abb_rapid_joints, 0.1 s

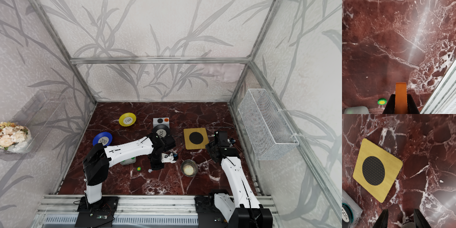R joints 0 59 42 -44 0 60, 256 -308 122, 48 -1 -88, -77 -48 -42, 35. L joints -58 113 90 -72 6 19, 171 3 81, -14 5 -99, -96 -23 13, 12. Camera -107 -85 905, 63 1 -78, 1 -100 -1
T_ROB_R: MoveAbsJ [0.1,59.4,42.1,-44.0,0.0,60.1], vmax, fine, tool0;
T_ROB_R: g_MoveTo 35.1;
T_ROB_L: MoveAbsJ [-58.3,113.2,89.6,-72.3,5.6,19.1], vmax, fine, tool0;
T_ROB_L: g_MoveTo 12.1;

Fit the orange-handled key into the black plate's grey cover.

T_ROB_R: g_MoveTo 35.6;
T_ROB_L: MoveAbsJ [-49.7,111.7,94.4,-73.6,15.0,29.4], vmax, fine, tool0;
T_ROB_L: g_MoveTo 0.0;
